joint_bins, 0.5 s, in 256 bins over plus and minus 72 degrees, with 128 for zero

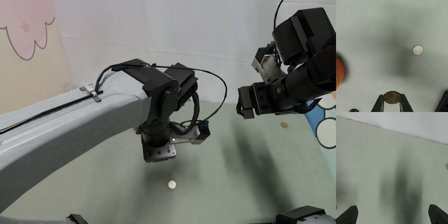R joints 12 71 69 -67 3 6, 264 -185 195, 36 3 -93, 8 -100 0, 88. L joints -41 85 66 -68 1 42, 195 56 119, 3 -5 -100, -99 -12 -2, 21. Camera 3 49 561, 57 -4 -82, -4 -100 1

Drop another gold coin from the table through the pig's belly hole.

128 128 128 128 128 128 242 150 144 151 129 128 95 30
